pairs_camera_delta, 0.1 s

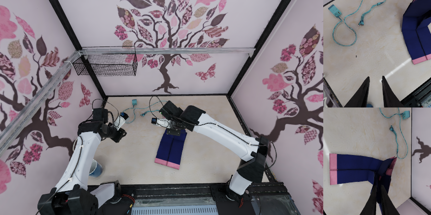R 49 104 669, -17 24 95, 15 -95 27, 11. L -223 148 694, 28 25 93, 83 42 -37, 29. Camera 799, -1 -64 -77

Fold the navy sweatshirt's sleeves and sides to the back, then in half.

R: position x=-16 y=+37 z=-23 rotation rx=+11.3 ry=-0.6 rz=+4.2 grip=-3 | L: position x=+0 y=+0 z=+0 grip=-1
